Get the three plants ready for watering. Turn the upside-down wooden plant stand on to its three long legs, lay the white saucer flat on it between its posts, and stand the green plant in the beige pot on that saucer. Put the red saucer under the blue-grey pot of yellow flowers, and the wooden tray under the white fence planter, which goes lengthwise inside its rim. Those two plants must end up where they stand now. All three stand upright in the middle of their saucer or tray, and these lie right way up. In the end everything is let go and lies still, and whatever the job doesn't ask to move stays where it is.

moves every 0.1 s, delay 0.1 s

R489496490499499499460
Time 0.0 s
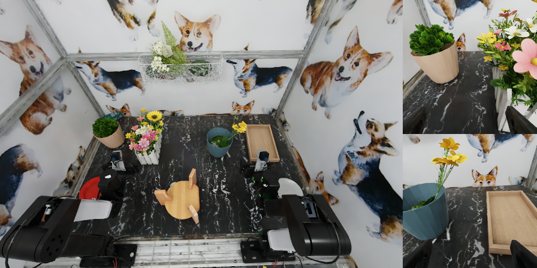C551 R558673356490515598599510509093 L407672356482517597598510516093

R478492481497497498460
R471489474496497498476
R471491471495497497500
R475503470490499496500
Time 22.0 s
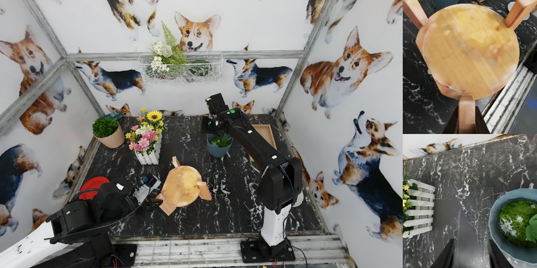C551 R504650379469581550595532506040 L462656299562569538566481427015

R511531498492499480500 L493519497502505511490
R510528496492499482500 L493518497502504510490
R509526496493499484500 L494516496501504509490
R506525498493499485500 L494517496501503509490
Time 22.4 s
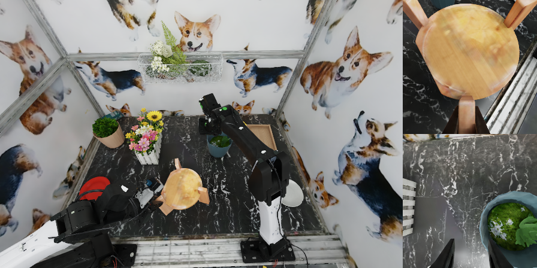C551 R505655381481586548598517507040 L461658299558572538563489423015

R506528497493499486500 L494517496500503509490
R506528497493499486500 L494517496500503509490
R506528497493499486500 L494517497500503509490
R505525498494499487500 L494517496500503508490
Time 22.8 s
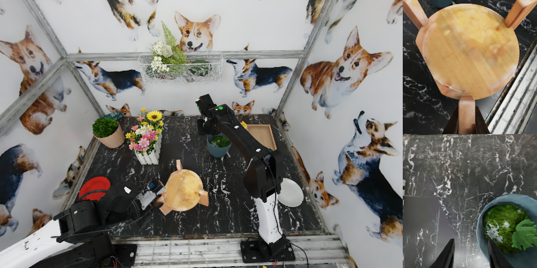C551 R506658383488588546599509508040 L462660299556573538561494421015

R505522496494499489500 L494515496499502507490
R505520494494500491500 L494513496499501506490
R505517494494500493500 L494511497498500505490
R504517494494500493500 L494511497498500504490
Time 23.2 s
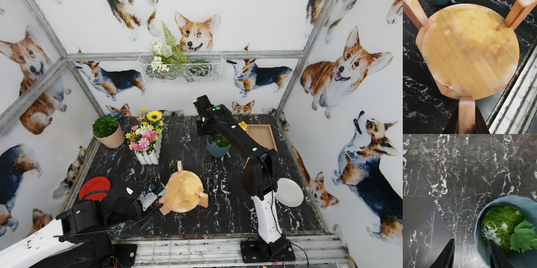C551 R506659383492588546600505508040 L461661299555574538559497420015

R504518494494500494500 L494511497498500504490
R504519494494500493500 L495510497498500504490
R503517494494500494500 L496507497498500503490
R503511496496500496500 L497504499
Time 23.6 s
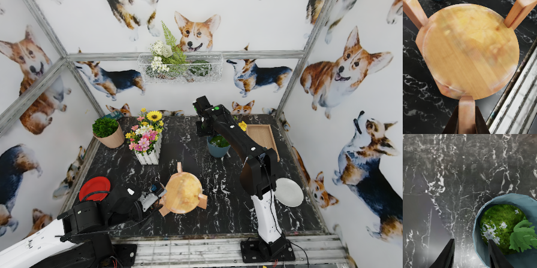C551 R506662383495590543600502508040 L461663298553576537559497420015

R502503498 L498502499
R502497499
R501496500
R500496501
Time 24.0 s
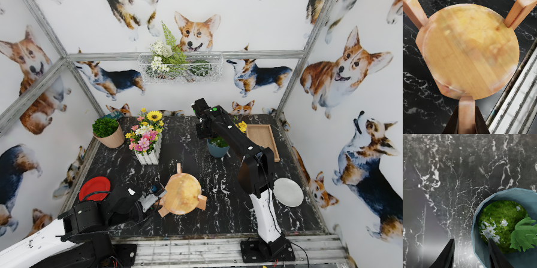C551 R507664382498591540600499508040 L460664298552577536559498420015

R500496501
R500496501
R500497501
R500497501
R500497501
R500497501
R500497500 L501505500
R500497501 L501509500
R500498500 L502511500500499498490
R500498500 L503507502500499497490
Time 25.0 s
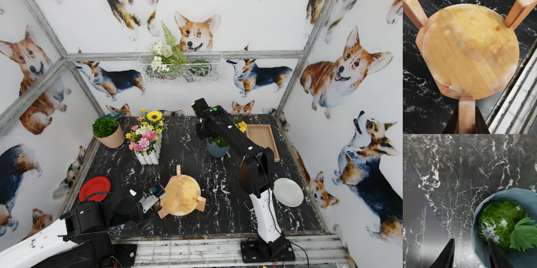C551 R507664382498591541600499508040 L459667297550579535559498420015

R500498500 L506502503501499495490
R500498500 L507500503501499495490
R500498500 L506502503501499496490
R500498500 L504504502501499496490
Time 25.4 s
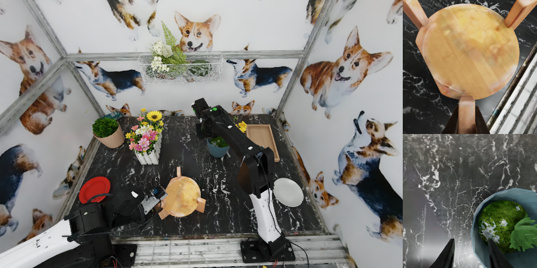C551 R507664382498591541600499508040 L459670298551578535560497420015

L503503502
L502501501
hold
hold
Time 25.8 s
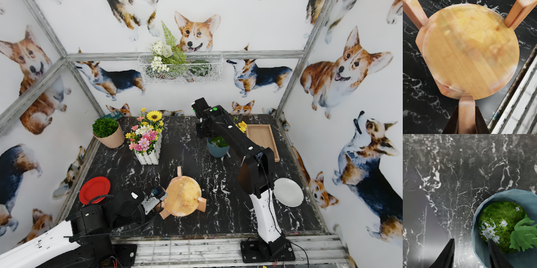C551 R507663382497591541600499508040 L460671298553577536560497420015

hold
R500502499
R500502499
R500502499
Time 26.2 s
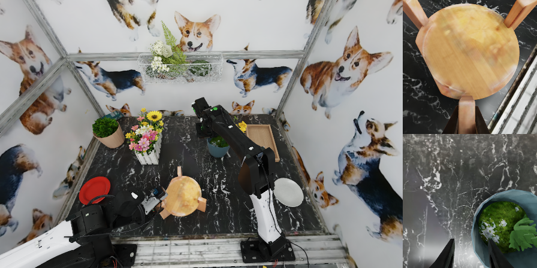C551 R507663382497591542600499508040 L460671298553577536560497420015

R500502499
R500502499
R500502499
R500502500
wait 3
L501499500500501500514
L501499500500500500509
L500500500500500500508
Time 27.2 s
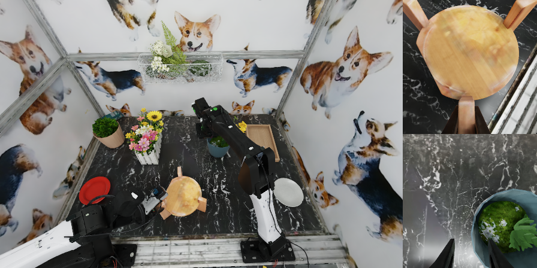C551 R507663382497591541600499508040 L461670298555575537560496420021

L494507496497500504500
L492510494496500506500
L492511494496500506500
L492509495496500505500
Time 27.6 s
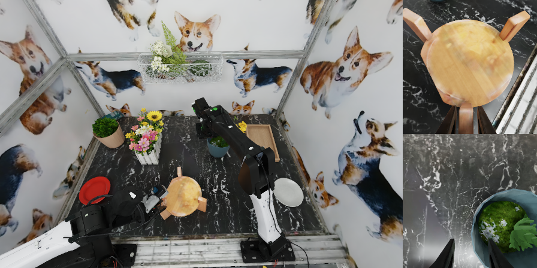C551 R507663382497591541600499508040 L462668299557573538560496420025

L494507496497500504500
L496504497498500503500
L495489496
L492475494
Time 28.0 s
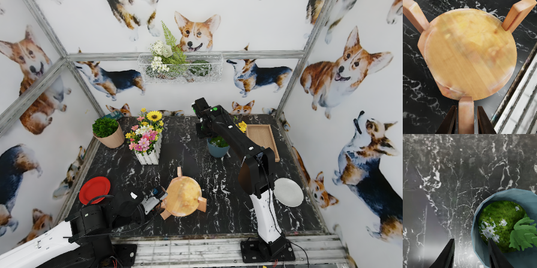C551 R507663382497591541600499508040 L460670298554576536560496420025

L489465493501499502500
L485464492500497505500
L474472494500492513500
L463479498500488519500
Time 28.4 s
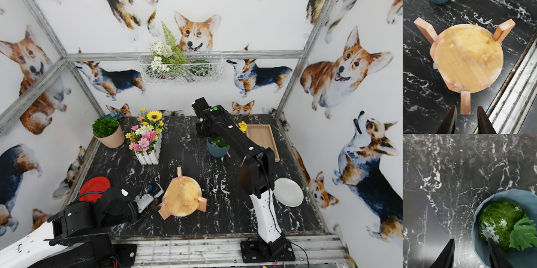C551 R507663382497591541600500508040 L459657296554575537560496420025

L452492504500484525500
L445501508500482527500
L442509511501482528500
L441512513502483528500
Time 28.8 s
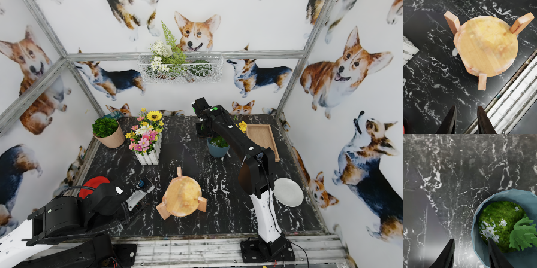C551 R507663382497591542600500508040 L450650296539582543568506427025

L443515515502483527500
L446517516503484527500
L450521517503486526500
L452526517503486527500
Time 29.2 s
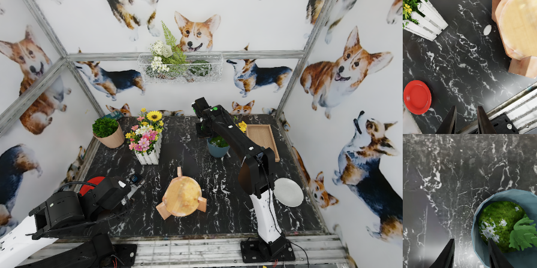C551 R507663382497591542600500508040 L434653301507587548578526442025

L453529517502486528500
L456529518502487528500
L458528519503487527500
L460527519505487526500
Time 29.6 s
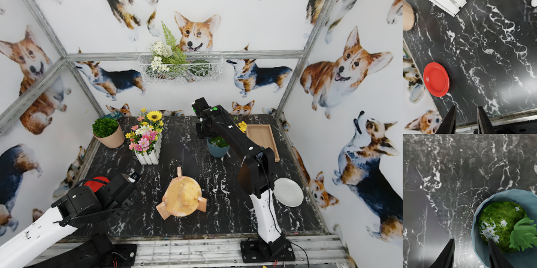C551 R507663382497591541600499508040 L421662306478586547577544454025

L461527519506487525500
L461526519506487525500
L462526519506486525500
L463524519507487525500
